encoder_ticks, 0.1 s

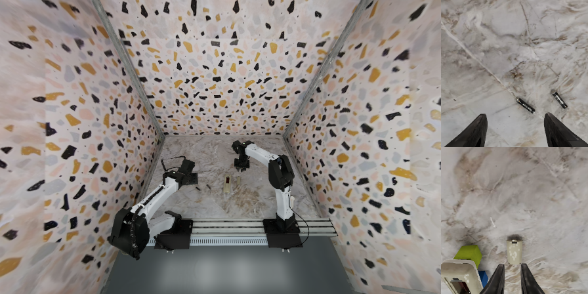R joints 30 122 99 -70 -4 38, 336 -96 74, -6 4 -100, -14 -99 -3, 18. L joints -21 65 42 -42 -6 -24, 248 230 115, 44 -4 -90, 6 -99 8, 59. Camera -139 49 877, 66 -1 -75, -1 -100 0
2390,3431,3169,1254,2005,2479,18,1814,2787,2525,1567,1977,1774,59

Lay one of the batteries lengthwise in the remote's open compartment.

2363,3296,3009,1323,2024,2429,31,1741,2858,2560,1536,1916,1569,51
